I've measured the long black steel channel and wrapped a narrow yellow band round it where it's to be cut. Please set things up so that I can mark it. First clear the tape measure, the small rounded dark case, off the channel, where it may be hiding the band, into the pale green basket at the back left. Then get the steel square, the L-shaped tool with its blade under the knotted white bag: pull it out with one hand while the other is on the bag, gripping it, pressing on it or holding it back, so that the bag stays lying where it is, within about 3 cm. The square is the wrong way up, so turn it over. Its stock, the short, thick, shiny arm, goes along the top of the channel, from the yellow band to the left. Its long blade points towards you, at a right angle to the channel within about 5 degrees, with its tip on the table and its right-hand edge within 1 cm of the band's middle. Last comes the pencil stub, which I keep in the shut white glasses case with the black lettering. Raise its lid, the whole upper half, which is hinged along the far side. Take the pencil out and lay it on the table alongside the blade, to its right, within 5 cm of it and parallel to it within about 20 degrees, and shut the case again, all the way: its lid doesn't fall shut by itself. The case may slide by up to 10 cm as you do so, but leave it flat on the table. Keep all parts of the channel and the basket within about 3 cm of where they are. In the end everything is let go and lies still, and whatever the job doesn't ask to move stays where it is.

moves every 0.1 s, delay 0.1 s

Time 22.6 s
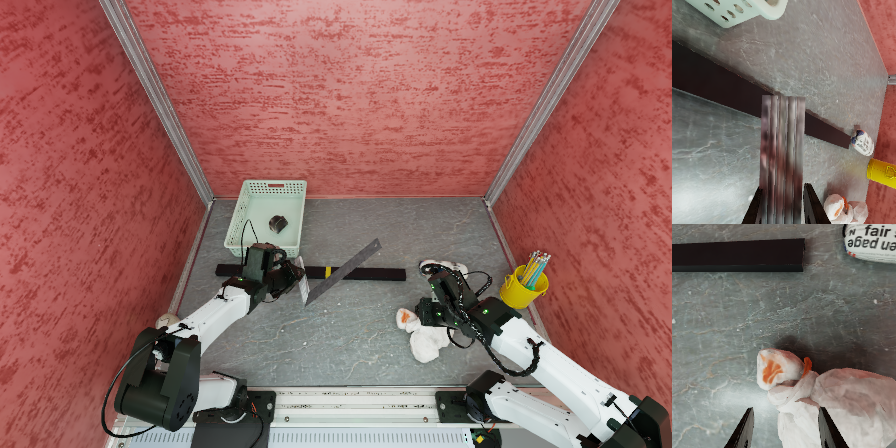C551 R554699334479586546597522505044 L471702363553566554566428523026

R430467539516512548500 L527446533521507451490
R427464539514509550507 L527442532522512453490
R426460539513507551505 L526436529524516455490
R425455538512504553507 L522434521525517463490
R425451537512502554505 L518435514525516470490
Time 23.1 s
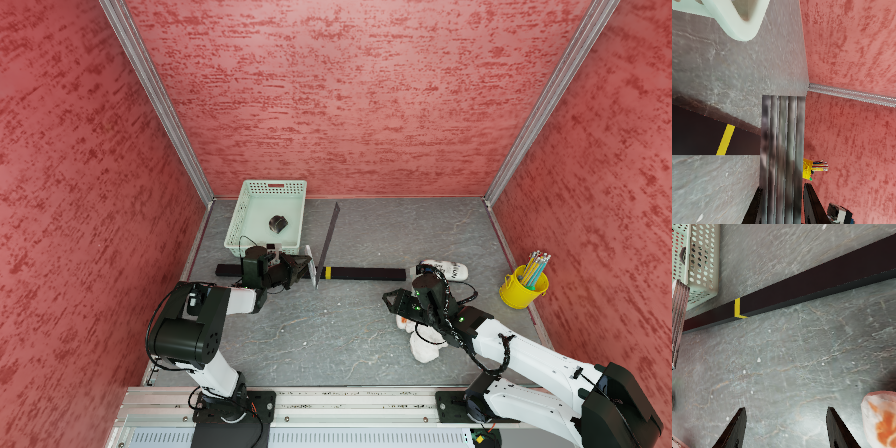C551 R532701343451566556577563494054 L477702374576531557521405523026

R425446535511499555507 L514435508525513480490
R425442533510496556500 L510439503524510488490
R427438530509493555506 L507448499522508493490
R429434528509490555500 L505458498518506496490
R441429524511490548500 L503464499516504497490
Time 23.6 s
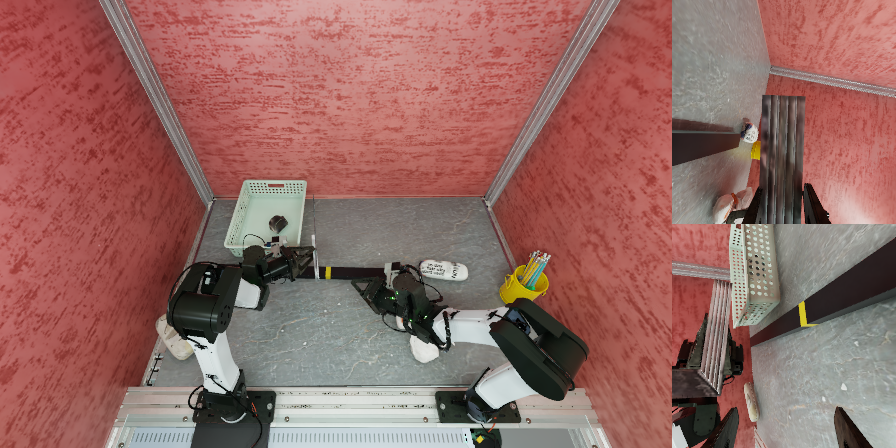C551 R509703353426538556539591488065 L480694377585510552503401514026

R453428517512491541500 L502467500515503498490
R471434508512493530500 L502470500514503498490
R482445503511495521500 L501475500512502499490
R489457501510497514500 L501481499509501499490
R491466501509498510500 L500487499506500500490
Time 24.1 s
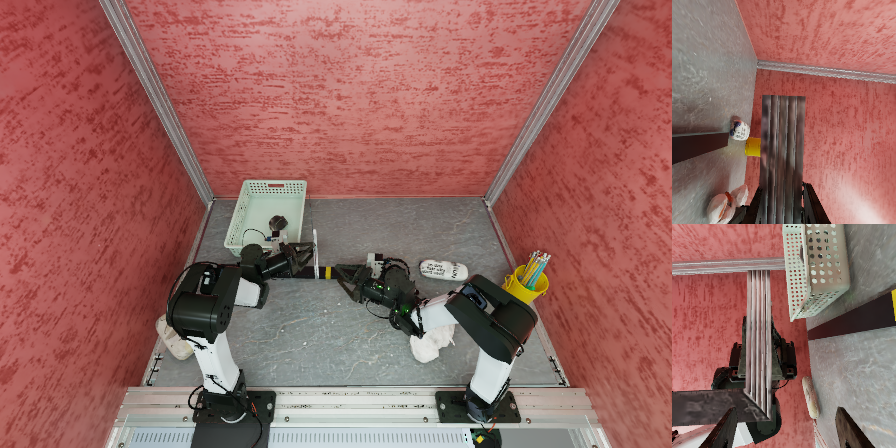C551 R497693359415511552508599492066 L481688377587503550501400504026

R492470501508498509500 L500494500
R492471501508498508500
R493474501508499507500 L500503501
R496482500506499505500 L499504501
R498490500503500503500 L500504501
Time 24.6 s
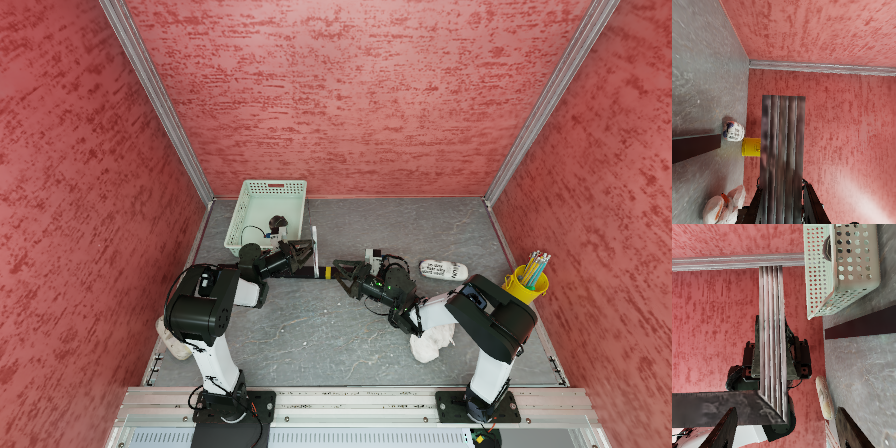C551 R495686359414503551502600497066 L481685377587500550500400500026

R500496501 L500503501
L499503501
L500503501
R500502500 L500503501
R500502500 L500503500
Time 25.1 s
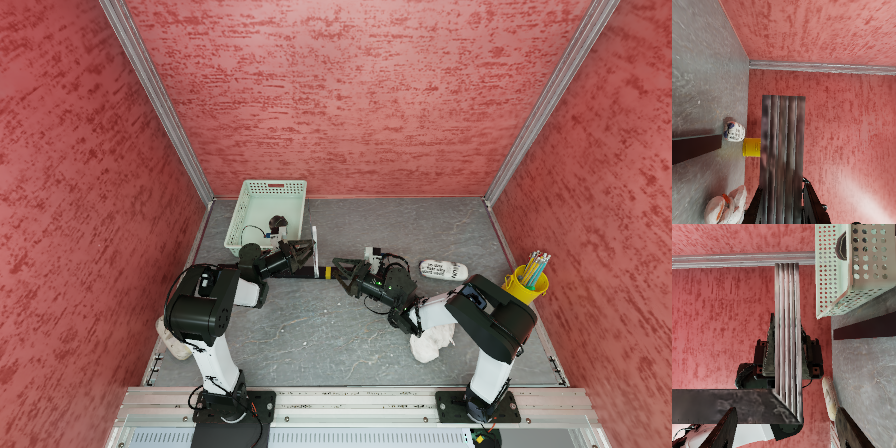C551 R494684359414500551499600500066 L481685377587500550501400499026

R500502500 L500503500
R500502500 L500502500
R500502500
R500502500
R500502500
R501502500
R494502504
R486502507
R476502512501500500495
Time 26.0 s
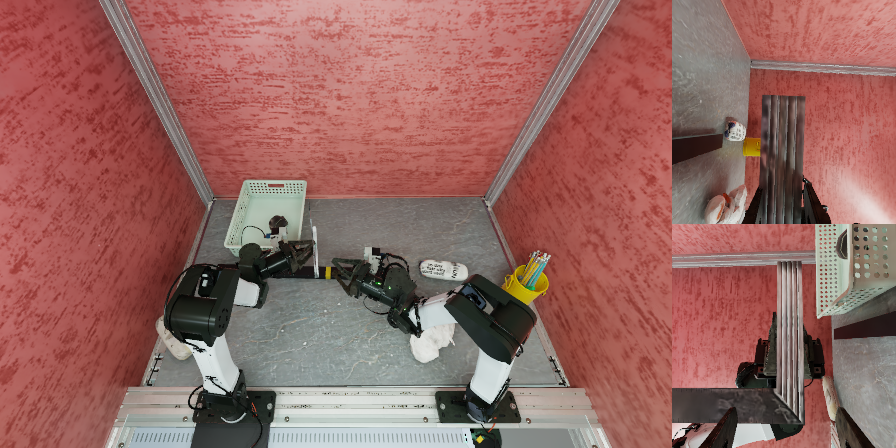C551 R493684359414499550499600500066 L481685377587501550501400500026

R470503515500500500495
R473505516500501499491
R477505516499501498493
R486505512499502498494
R491506509499502498500
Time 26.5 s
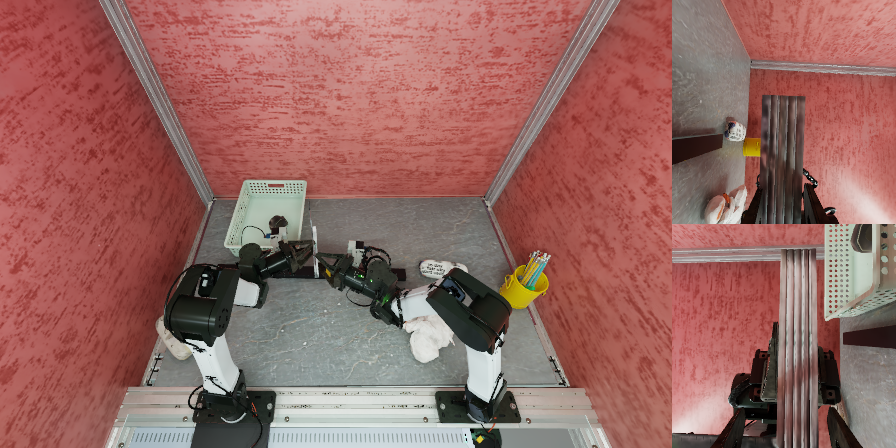C551 R482683364413497549497600502054 L481685377587501550501400500026

R496507505498502498500
R498507503498501498500
R500506503
R500505503
R500504502
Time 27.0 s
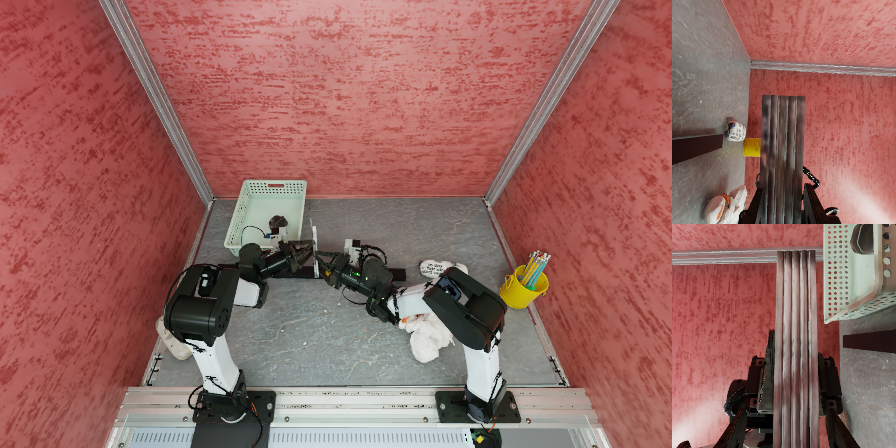C551 R480684366413498550498600501053 L481685377587501550501400500026

R500505502
R501504502
R501503502
R501501501
hold
hold
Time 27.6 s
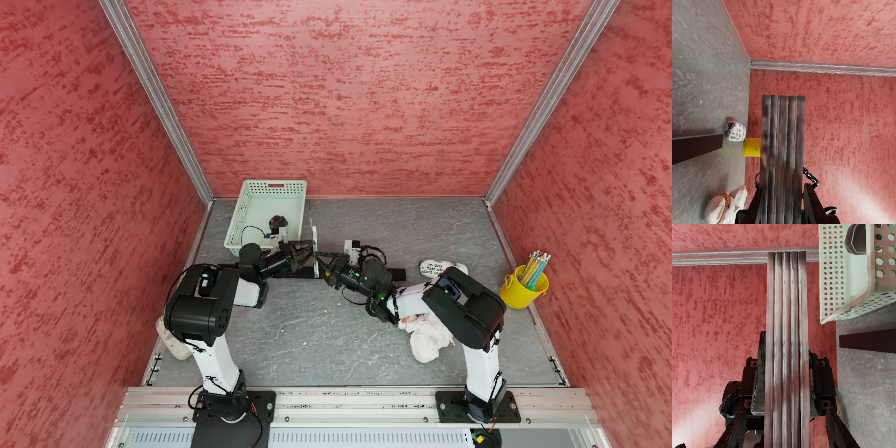C551 R480685366413499550499600500053 L481685377587501550501400500026

hold
R500499501501500500460
R500499501501500500460
R500499500501500500467
R500499500501500500475
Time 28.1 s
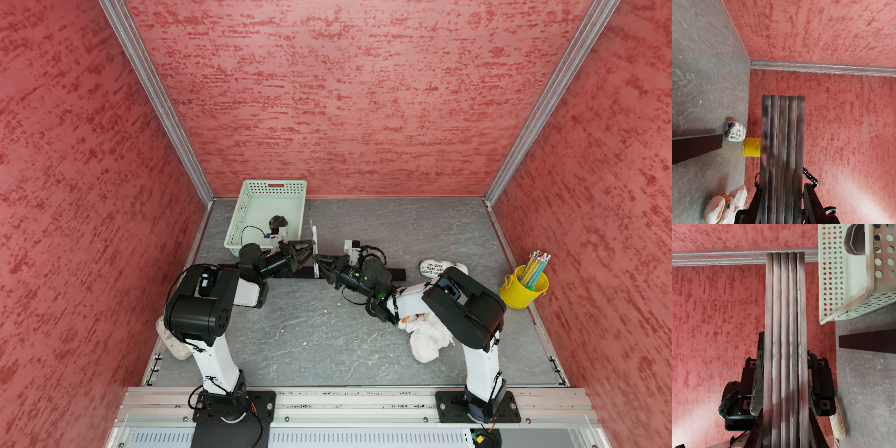C551 R480685366413499550499600500026 L481685377587501550501400500026

R500499500501500500475
R500499500501500500475
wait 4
L500501500499500500530
L500501500499500500530
L500501500499500500525
R500493500
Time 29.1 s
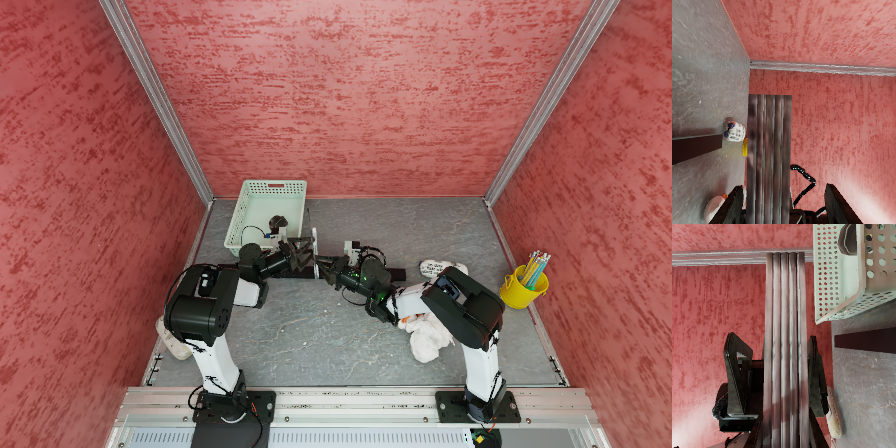C551 R480687366413502550501600498026 L481685377587500550501400500054

R500489500502500503490
R500489500502500503490
R500489500502500503490 L485501491
R500489500502500503490 L470502482
R500489500502500503490 L448500475499497500500
R501490500502500502490 L437492470502497500500
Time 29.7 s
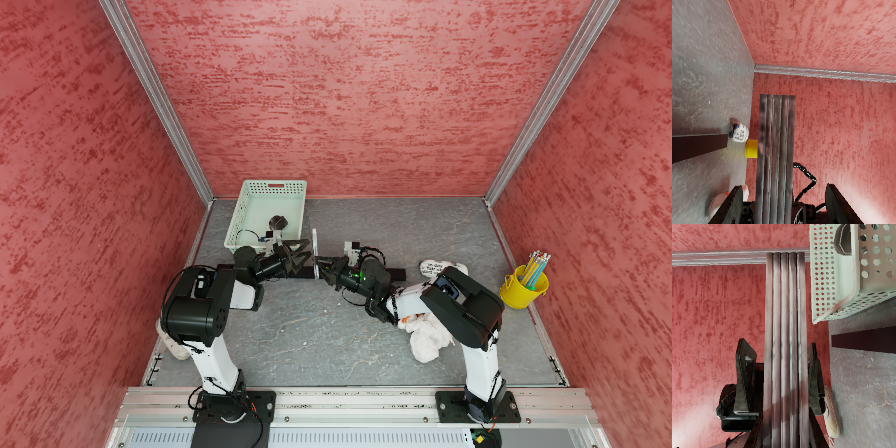C551 R480688366413502550501600498026 L475687376585502553501400503055

R501493501506497498490 L435486473503495500500
R500495502510493493490 L437486476503494500500
R499498503517487486490 L442488479502494500500
R500502505521483480490 L444491480500494500500
R501508504523480476490 L459494483500496500500
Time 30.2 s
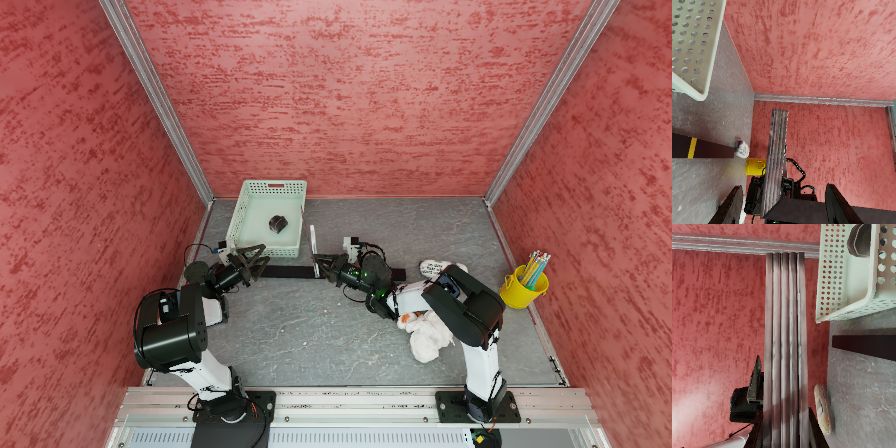C551 R480685367411501545506599510026 L444683370574500568501400500055

R500513500524478473490 L473496485499499499500
R499515496524477472490 L491500488498502499500
R499516494524476471490 L501501491498504499500
R500517494524476471490 L504501493498504499500
R502519494523475471490 L504501494498503499500
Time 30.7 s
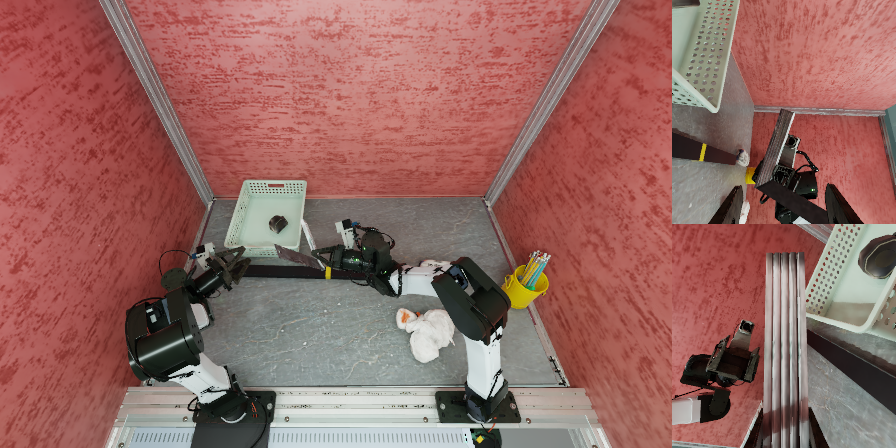C551 R479687372405517528528585544026 L433682367570500572501400499055

R504522494522476470490 L503501494498503499500
R505527494521476470490 L503500495
R505535492518477470490 L502500495
R505544492515478470490 L502501497
R505554491512479469490 L501501498
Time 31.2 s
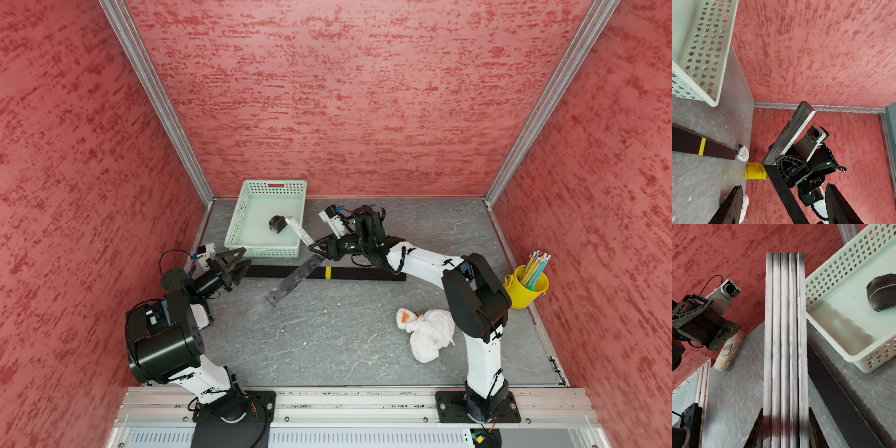C551 R477684376408536516534551579026 L434681366572500570500400500055

R505558491511480469490
R505556491511481469490
R505552491512481470490
R503548489512481471490
R502548487512481471490
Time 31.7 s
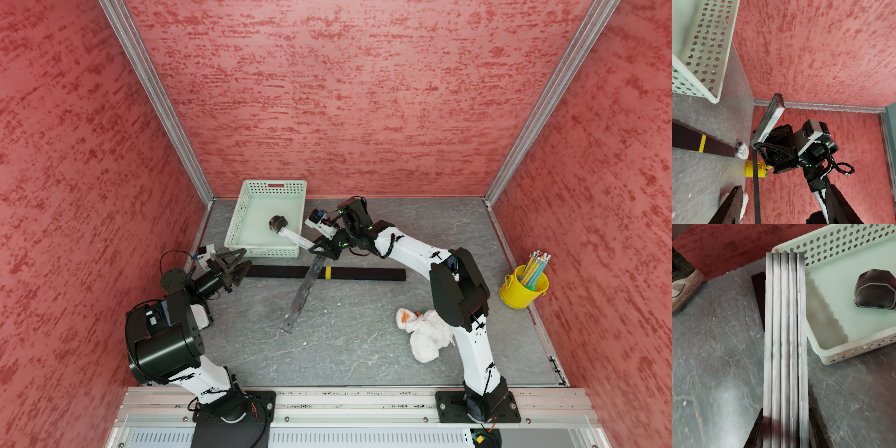C551 R476694380420559513528517594026 L435682366572501569500400501055

R503547487511482471490
R505547488511482471490
R507543488507486475490
R509539487503489479490
R511533485497493484490
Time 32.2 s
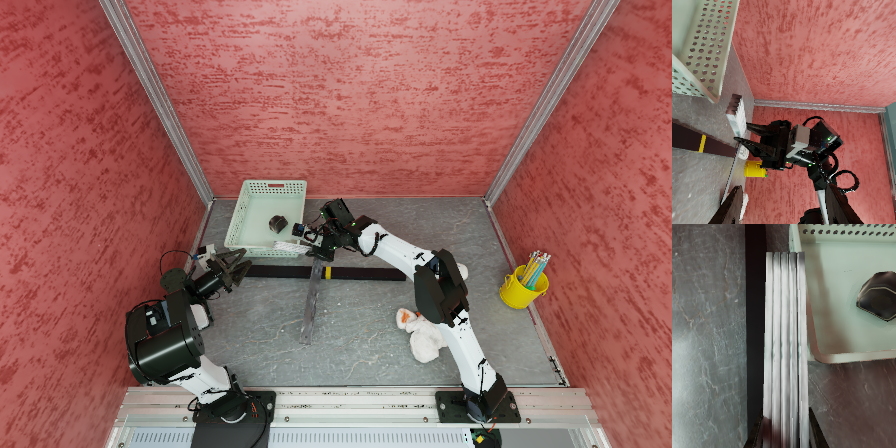C551 R473702382435574518511486598026 L434682366572501569500400501055

R510527485494495489490
R509524484492497492490
R507522483491498493490
R507522483490499494490
R507522483490499494490
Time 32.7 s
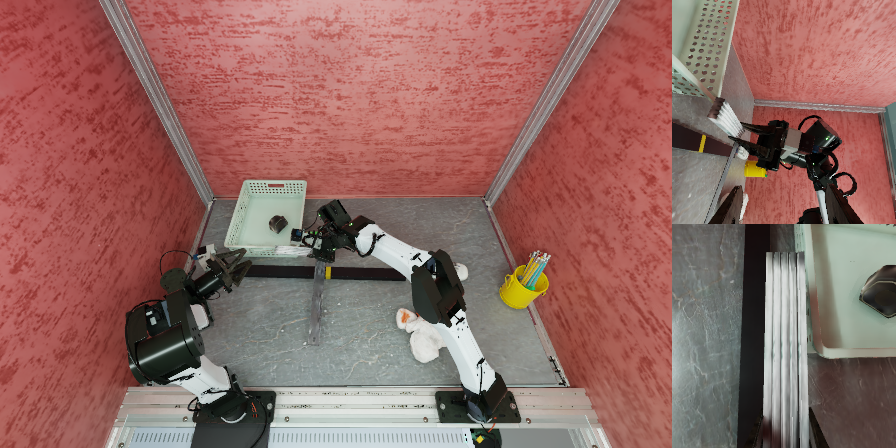C551 R474704382440578519506481598026 L434682366572501569500400501055

R506520484490499495490
R505517486491499495490
R503511489493499497490
R501503493496499499490
R499496497
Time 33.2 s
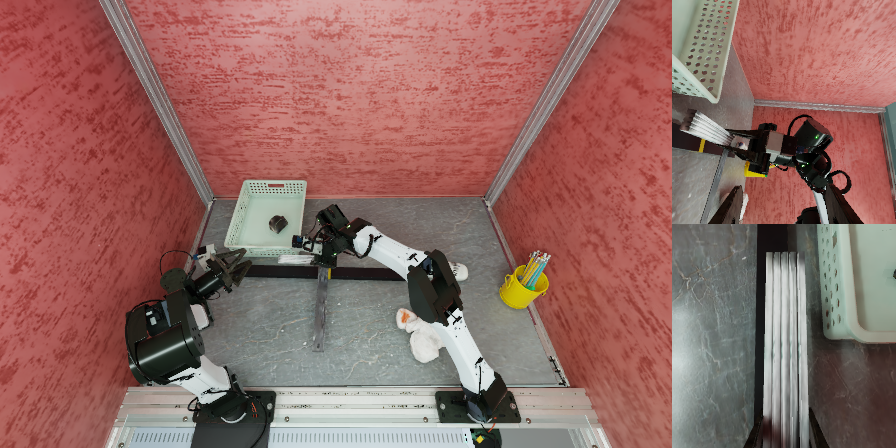C551 R476710379445583512505489599026 L434682366572501569500400501055

R498494499
R498494501
R498496501
R499496501
R499497501
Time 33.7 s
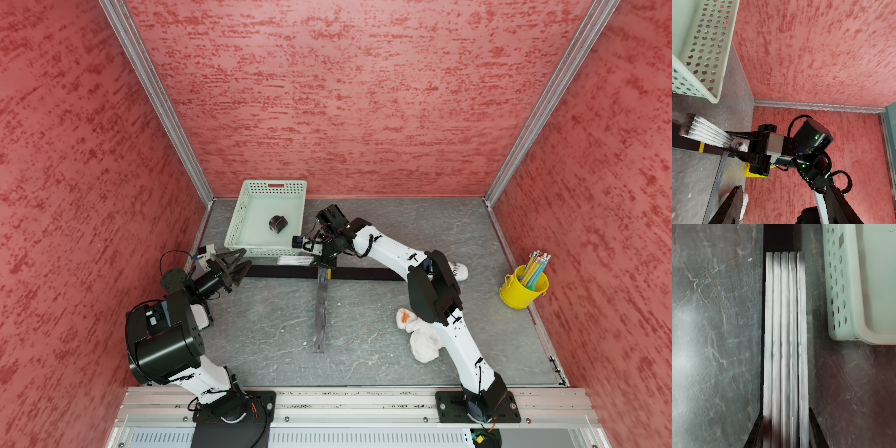C551 R476710378444582511504490599026 L434682366572501569500400501055

R500498501
R500498501
R500498501
R500498501
R499498501
R499498501
R500498501
R500498501
R500498501
R500498501
R499505500
R499513500
R499525499
R500537497
R501536497
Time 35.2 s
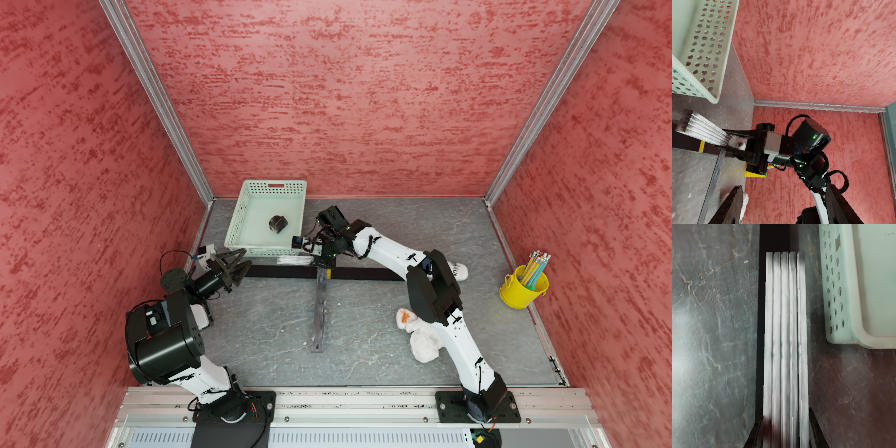C551 R475712379443581512504489599026 L434682366572500569500400501055

R500531498
R500526500
R501525499
R502525497497500498490
R504526496496500497490
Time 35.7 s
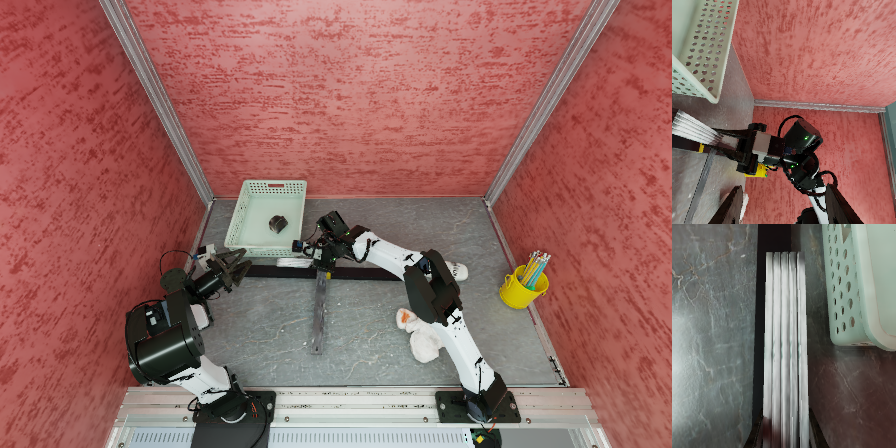C551 R475715379441580514504486599026 L434682366572500569500400501055

R504526495496500497490
R505525495496500497490
R505524495496500497523
R505524495496500497523
R504521496496500497520
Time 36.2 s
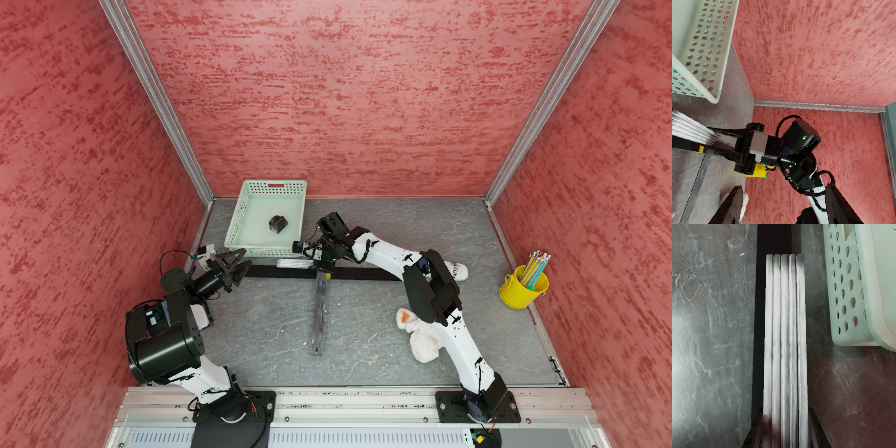C551 R474716379441579513504487599038 L434682366572500569500400501055

R506521496497500496500
R507518496497500495500
R506510497498500496500
R504503499
R503499500
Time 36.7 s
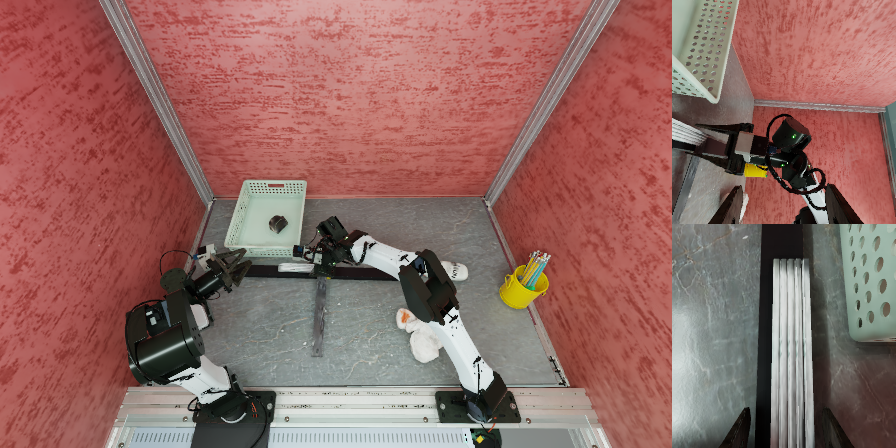C551 R475722378442581510504490599048 L434682366572500569500400501055

R502499501
R502498502
R501497503
R500496503
R499496503
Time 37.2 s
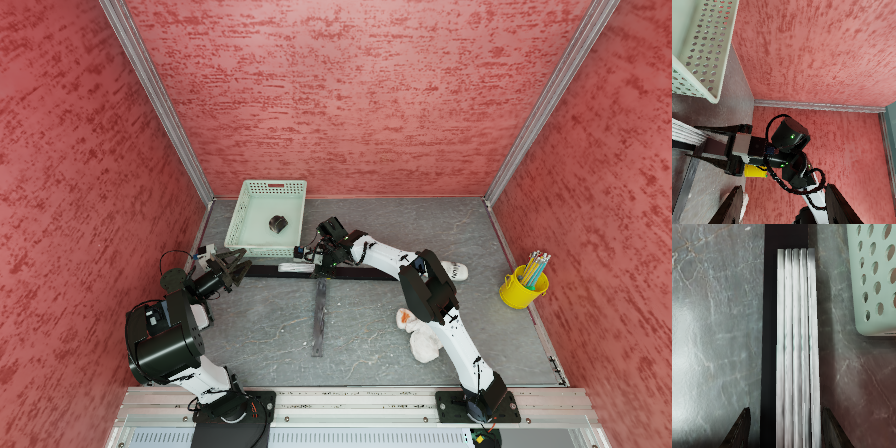C551 R476722377444582509504491600048 L434682366572500569500400501055

R499497503
R499498502
hold
hold
hold
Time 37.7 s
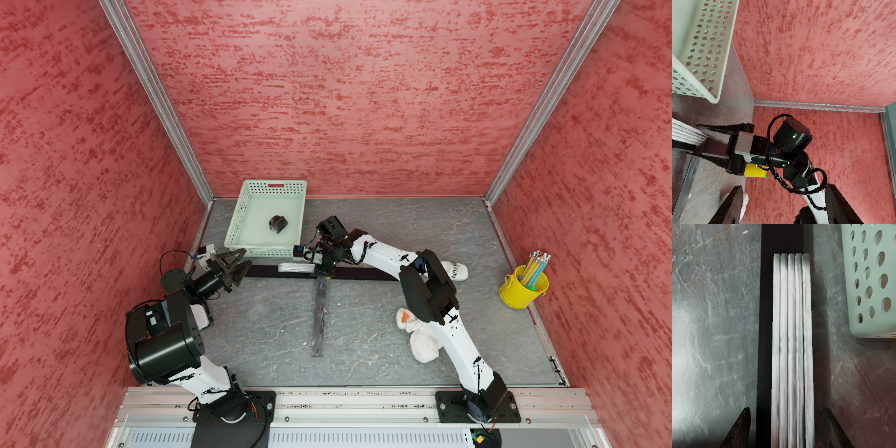C551 R475721378444582510504490599048 L434682366572500569500400501055

R501489500500500501516
R503478501500500501516
R510455499500500501514
R515432498501500501506
R530429498496513499505
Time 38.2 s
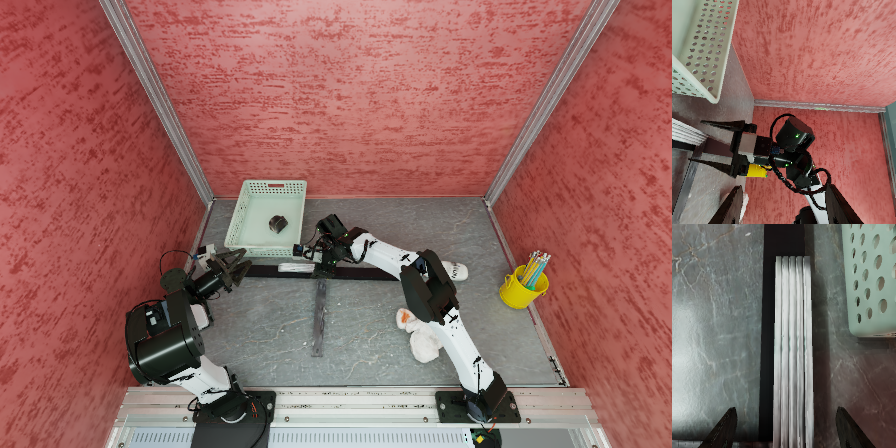C551 R476719377445583509503491600067 L434682366572500569500400501055

R542429500492526497500
R555445501486541493500
R562466500481551490500
R567483498478558488500
R571490497479562487500
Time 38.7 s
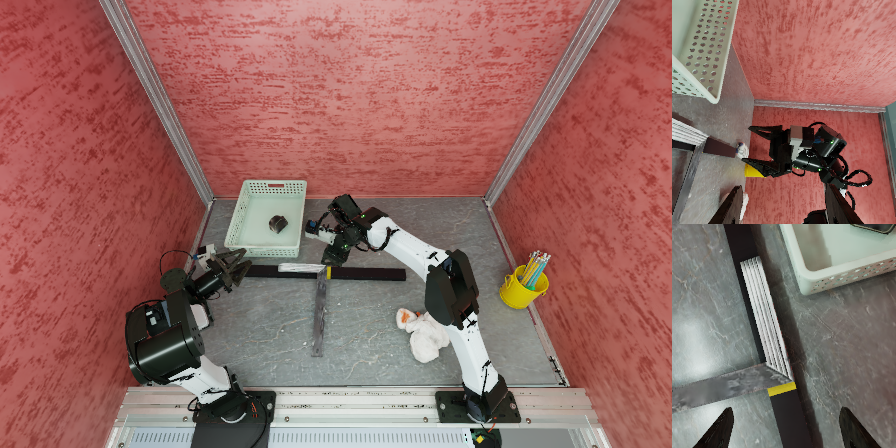C551 R491700379455588517537501593071 L434682366572500569500400501055

R573490497482564488506
R574486497485566488506
R575486496489567488505
R575487496492567488500
R575488497497567488500
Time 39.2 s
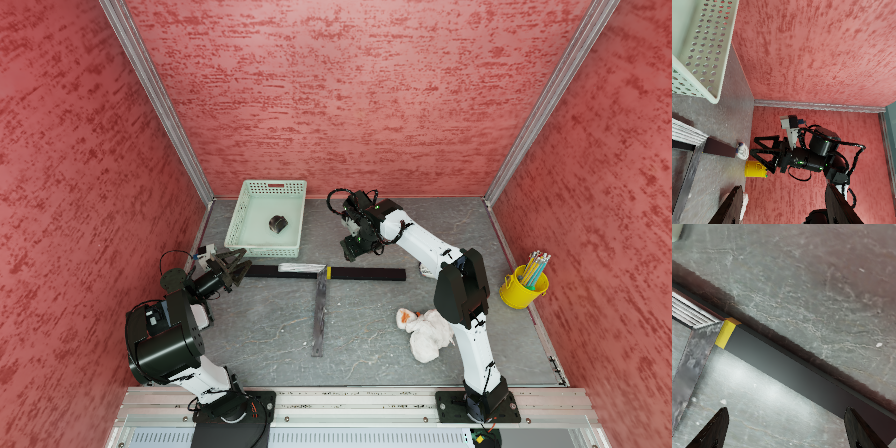C551 R515701379486597519591506541077 L434682366572500569500400501055

R576487497500567487500
R577489496504567486500
R579492495506567485500
R580496494510567483505
R580497494512566481505
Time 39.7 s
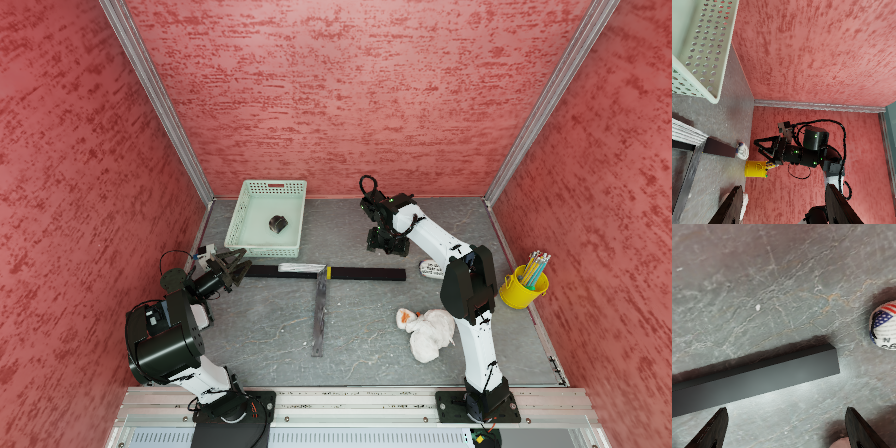C551 R540702381516597516593490465079 L434682366572500569500400501055

R581502494516564480505
R581507494519563478500
R582516492521560476500
R580519494523558475500
R565518495519546478500
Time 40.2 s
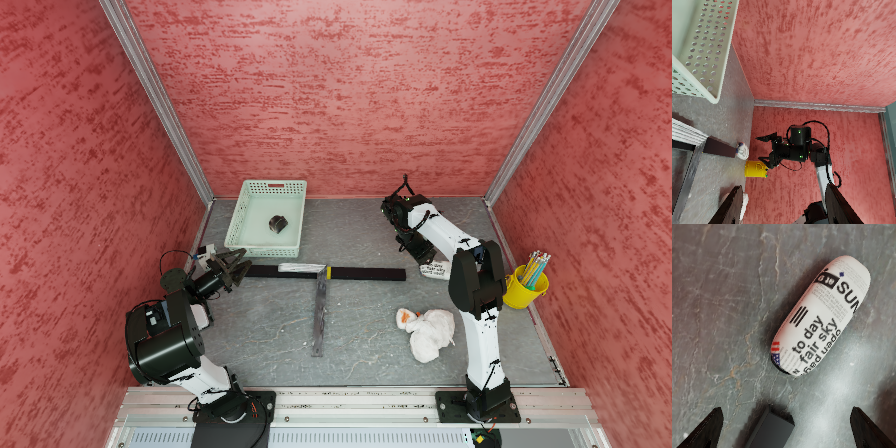C551 R568705381546588509540489409085 L434682366572500569500400501055

R550514497516535481500
R530505497511521486500
R518499495507512490500
R512497494503506492500
R511498494501503493500
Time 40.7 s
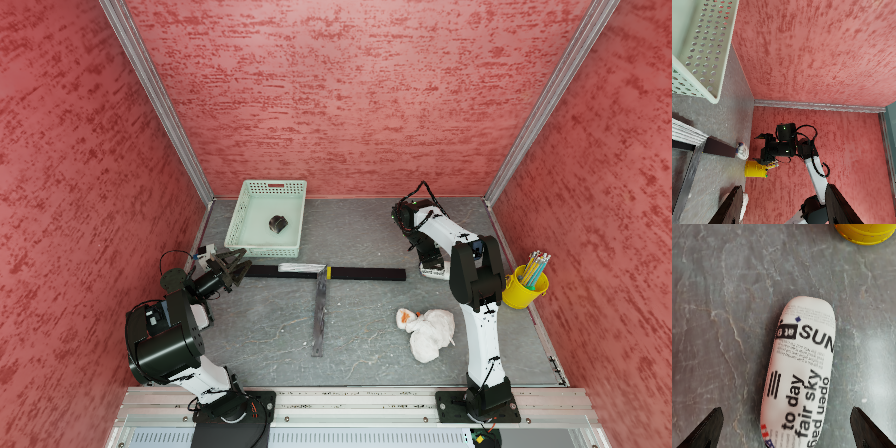C551 R580710381559580503504500400085 L434682366572500569500400501055

R510498493499502494500
R510498493499501494500
R508498493499501495500
R506498495499501496500
R504496497
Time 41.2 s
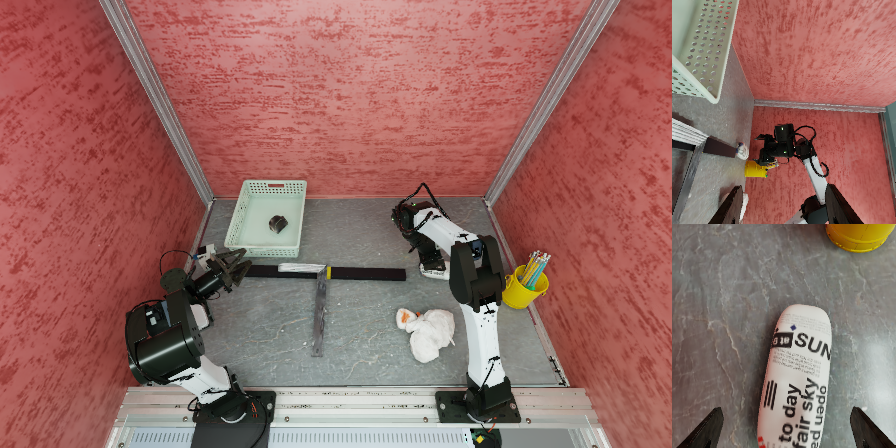C551 R582710380563578502502501400085 L434682366572500569500400501055

R502496498
R501497498
R500498499
hold
hold
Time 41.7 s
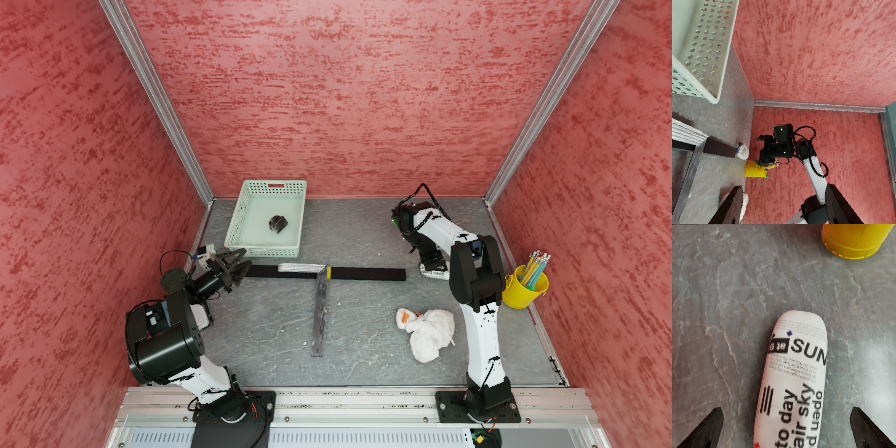C551 R583710379565576501501501400085 L434682366572500569500400501055

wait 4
R503507499500503501500
R507515498500506501500
R512525496500510501500
R514536495499512502500
R512541495498510502500
R507540496498506502500
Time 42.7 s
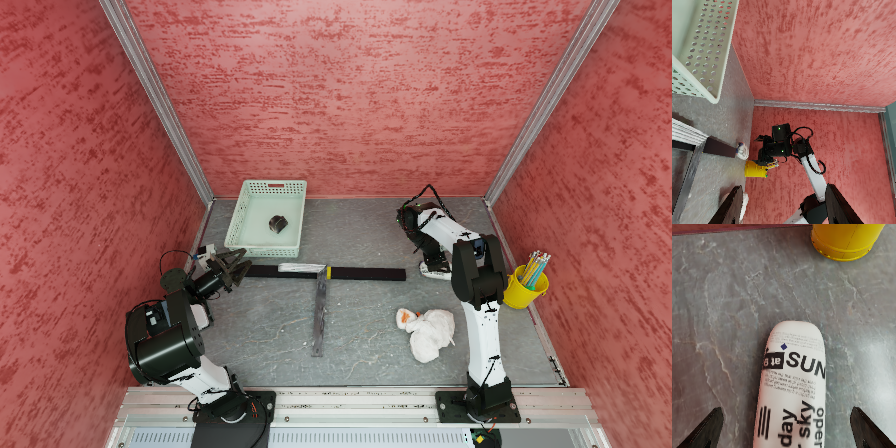C551 R588713379565576497493502400085 L434682366572500569500400501055

R502532498499503502495
R499524500500501502495
R498519501
R498517499
R498516498499501502495
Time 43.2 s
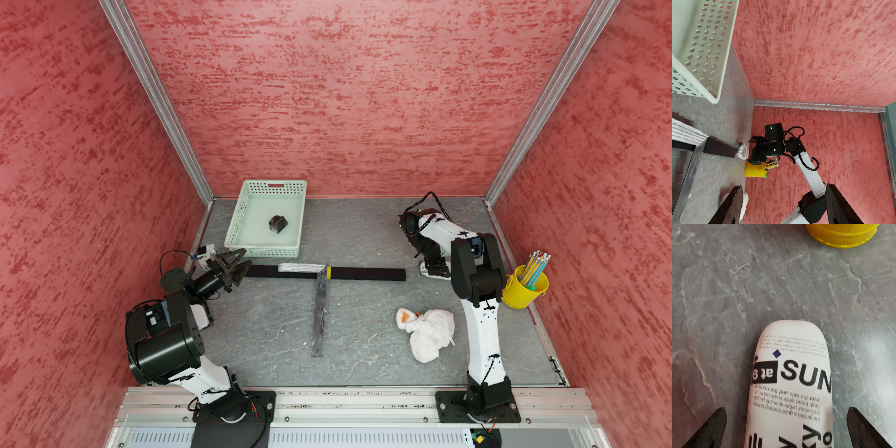C551 R589719378565576495490502401080 L434682366572500569500400501055

R499515498498501502495
R499514498498501502494
R498514498498501502494
R498512498498501502494
R499509498499500501494
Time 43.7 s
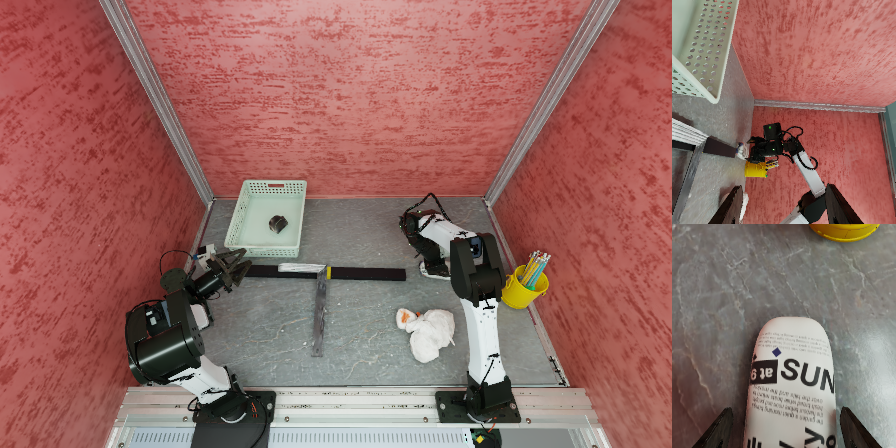C551 R589721378564577494489501401070 L434682366572500569500400501055

R499505498499500501494
R500501500500500500494
R500499501500500500494
R500499500500500500495
R500499500500500500495
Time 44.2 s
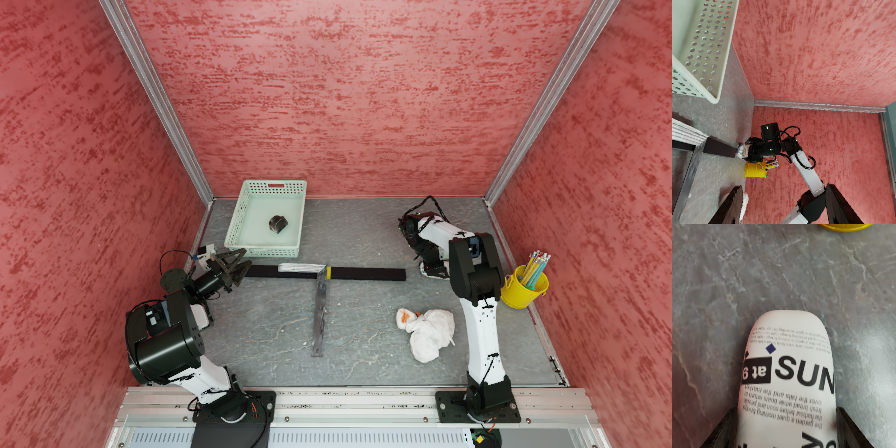C551 R589723378563577493489500401064 L434682366572500569500400501055

R500499500500500500507
hold
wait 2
R500496501497499500500
R500494501494498501500
R500493501493490500500
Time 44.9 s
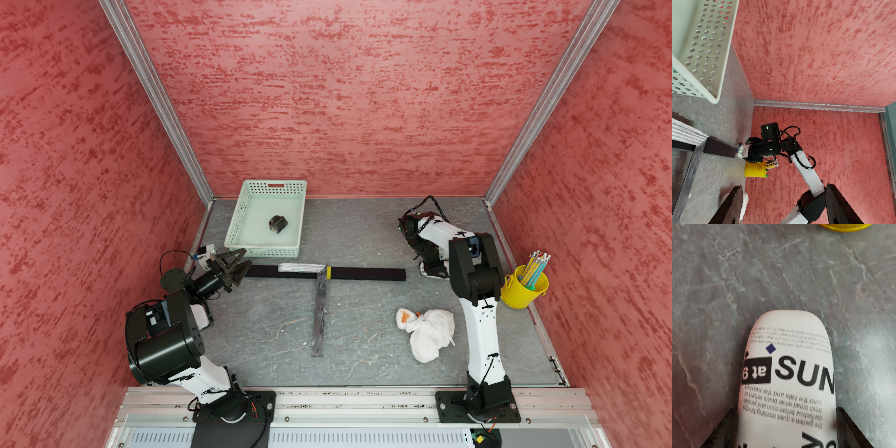C551 R589723378563577492489500401064 L434682366572500569500400501055

R500493501494483499500
R500492501494476499500
R500492502495473499500
R499492504495471499500
R498491506496471498500
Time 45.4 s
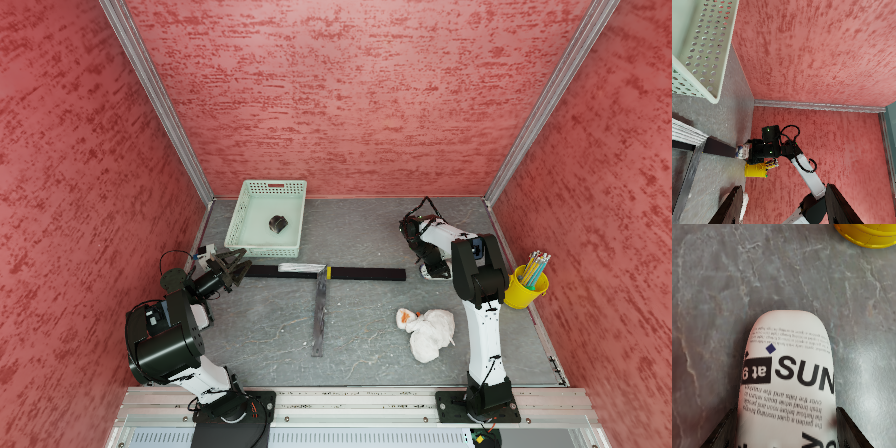C551 R590723377564577499508492401064 L434682366572500569500400501055

R498490508496471497500
R497490509496471496500
R497489511494472495500
R495488512493472494500
R494487512491473493500
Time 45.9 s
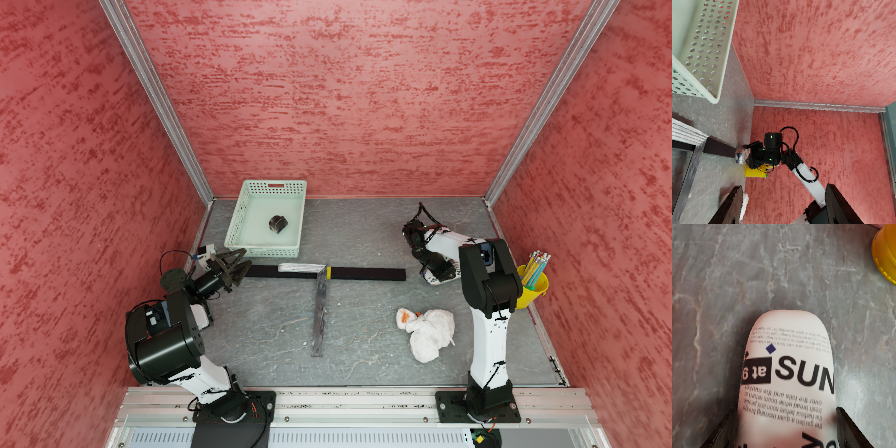C551 R591723377563577511538481409064 L434682366572500569500400501055

R493487512491474492500
R493486512489479490500
R492485511486484488500
R491484512485488485500
R493485510483491482500
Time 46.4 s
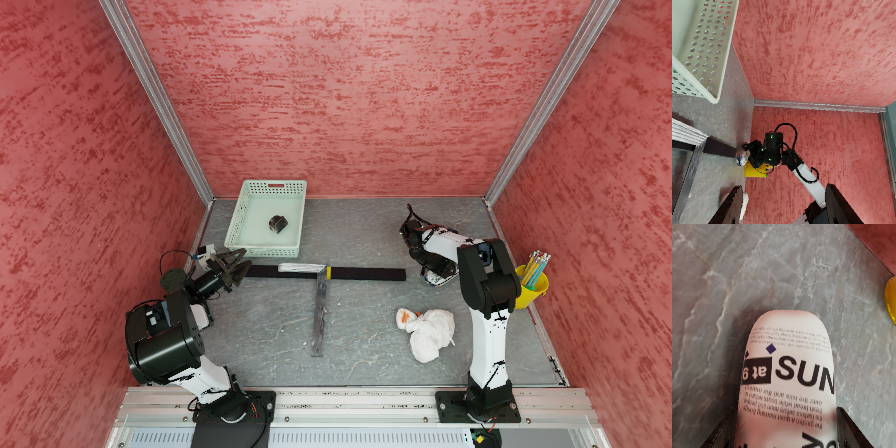C551 R589721379566574513555463425064 L434682366572500569500400501055

R497487504481493480500
R499486501480495480500
R500487500484496483500
R501488498488497486500
R502488497493498490500
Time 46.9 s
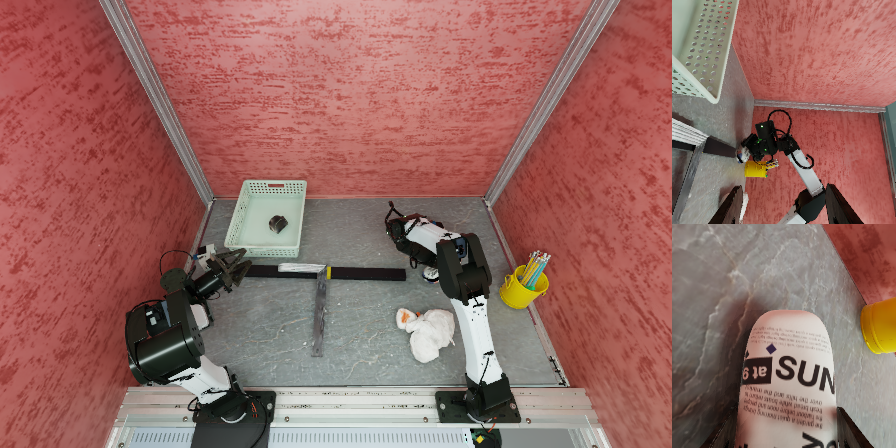C551 R587720382578563502551439439064 L434682366572500569500400501055

R502489496496498492500
R502490497497498493500
R501491498498497494500
R501492499499497495500
R500493500500498496500
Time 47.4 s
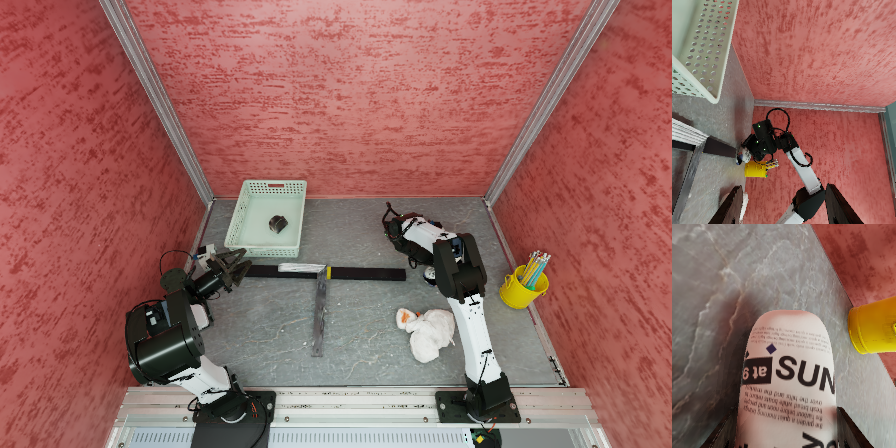C551 R587719381580559499548434443064 L434682366572500569500400501055

R500495501500498497500
R500497501
R500498502
R500499502
hold
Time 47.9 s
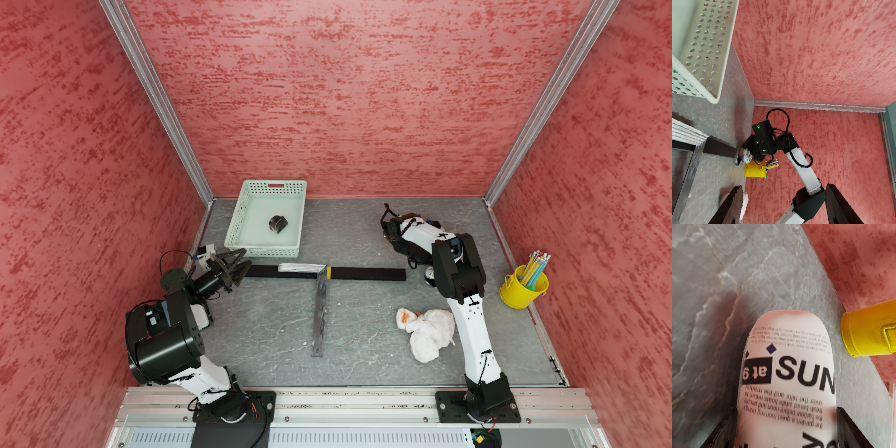C551 R587717381582557500547432444064 L434682366572500569500400501055

hold
hold
R500500501501500500530
R500500501501500500530
R499501500501501501518
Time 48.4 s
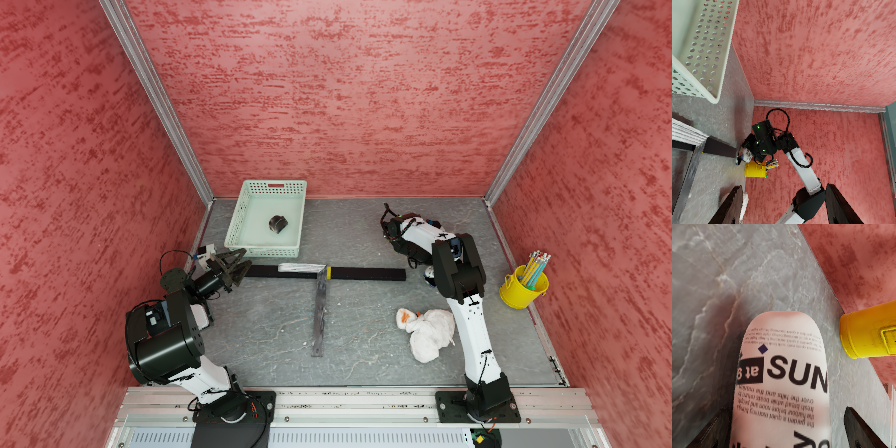C551 R588717382583556501547431444085 L434682366572500569500400501055

R499502500
R498502500
R499502500
R491496501
R484491503
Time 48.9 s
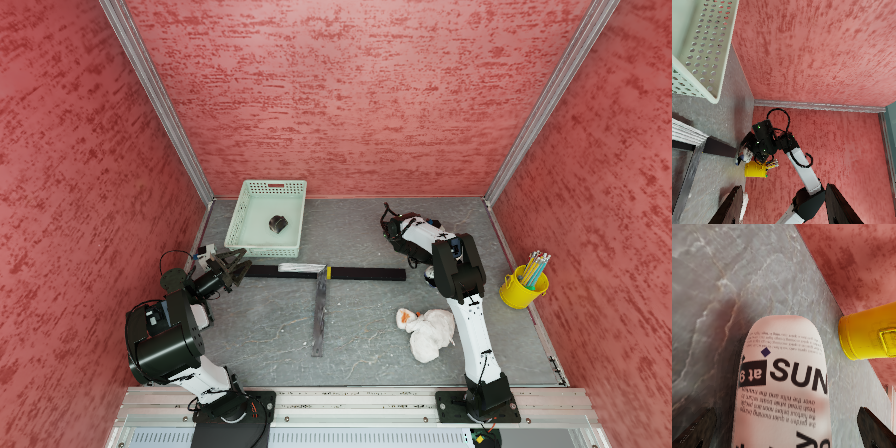C551 R588716382583556501546432444094 L434682366572500569500400501055

R479480502504500508489
R477473498506500515489
R483467492511501524478
R488456494518501531483
R493459494523500535478
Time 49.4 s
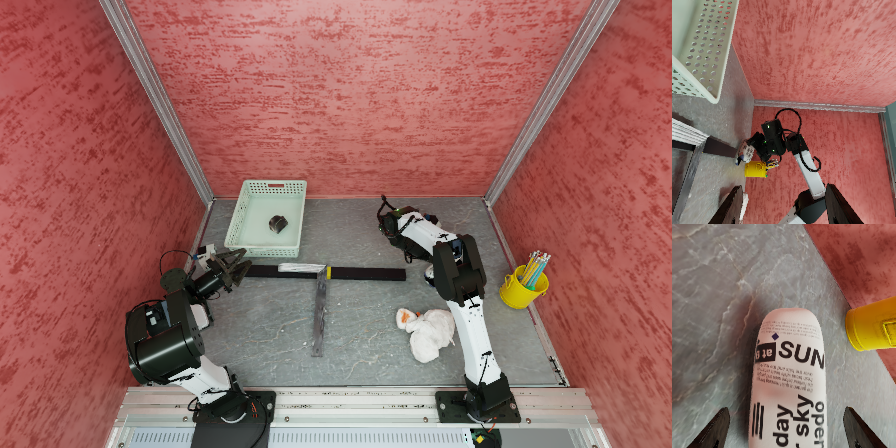C551 R581710382576565505554442439072 L434682366572500569500400501055

R497470496525499537487
R505490495524499537484
R507503496523498536490
R507507498525497536484
R505504501527496536489
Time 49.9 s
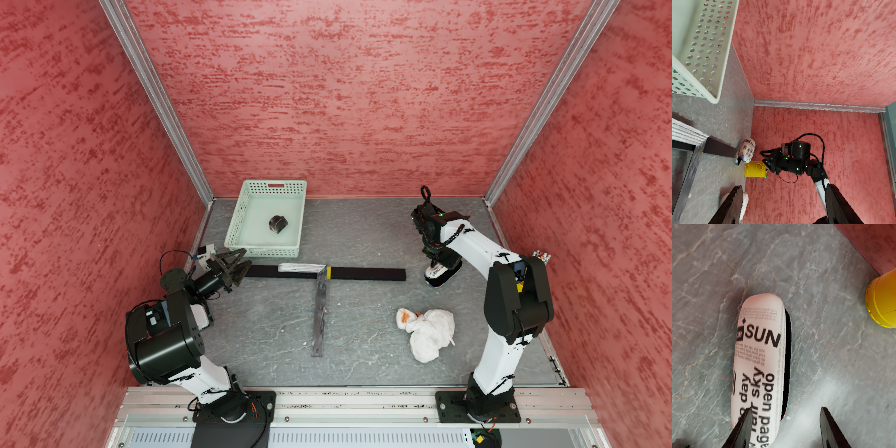C551 R586702372546586520566482427042 L434682366572500569500400501055

R504499504530495536485
R503495506532494536490
R500498510532493534487
R497500514532493533492
R491509522531492529492
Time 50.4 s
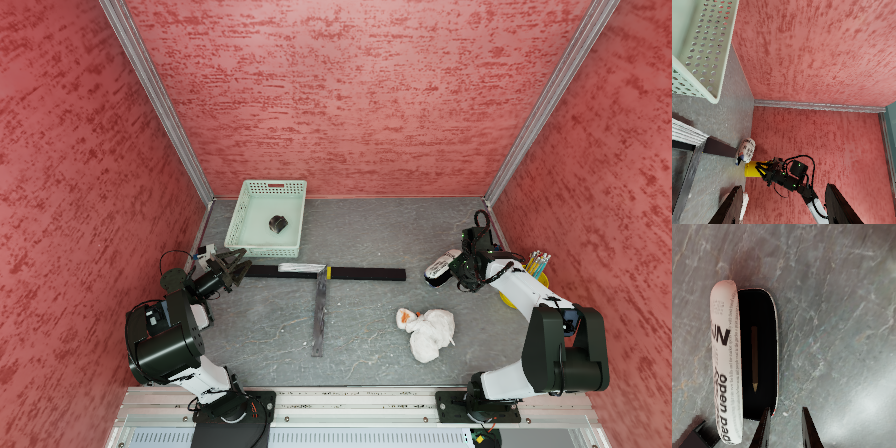C551 R593709363512591541559527424019 L434682366572500569500400501055

R487514528530492526500
R486507531527492519500
R488500531524493515500
R491489528521494509500
R494484523517495505500
